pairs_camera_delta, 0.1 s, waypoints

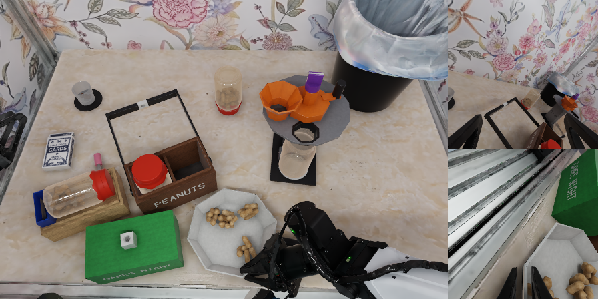R 50 245 635, -77 38 51, -49 -87 -9, 18. L -374 -52 562, 53 -77 36, 68 12 -73, 92. Camera 710, -2 -51 -86

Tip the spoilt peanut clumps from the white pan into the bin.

R: position x=+0 y=-1 z=+6 rotation rx=+0.1 ry=+2.0 rz=+1.1 grip=+1 | L: position x=+0 y=+0 z=+0 rotation rx=+0.0 ry=-0.7 rz=+0.0 grip=-1
